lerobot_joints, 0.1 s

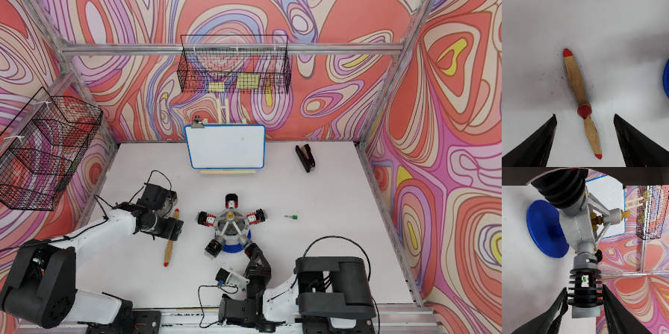R joints 87 101 30 1 79 -6, 176 -71 81, 98 2 -18, 18 -24 95, 46. L joints -17 82 45 -34 0 -2, 279 222 58, 30 -8 -95, -26 -97 0, 75. Camera -124 -58 881, 64 0 -77, -1 -100 0
{"right_j1.pos": 87.1, "right_j2.pos": 101.0, "right_j3.pos": 29.8, "right_j4.pos": 0.6, "right_j5.pos": 78.9, "right_j6.pos": -5.6, "right_grip.pos": 52, "left_j1.pos": -16.7, "left_j2.pos": 82.3, "left_j3.pos": 44.6, "left_j4.pos": -34.0, "left_j5.pos": -0.1, "left_j6.pos": -1.8, "left_grip.pos": 86}

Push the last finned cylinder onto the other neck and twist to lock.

{"right_j1.pos": 86.7, "right_j2.pos": 100.9, "right_j3.pos": 29.4, "right_j4.pos": 3.5, "right_j5.pos": 78.6, "right_j6.pos": -8.0, "right_grip.pos": 0, "left_j1.pos": -16.7, "left_j2.pos": 82.3, "left_j3.pos": 44.6, "left_j4.pos": -34.0, "left_j5.pos": -0.1, "left_j6.pos": -1.8, "left_grip.pos": 86}
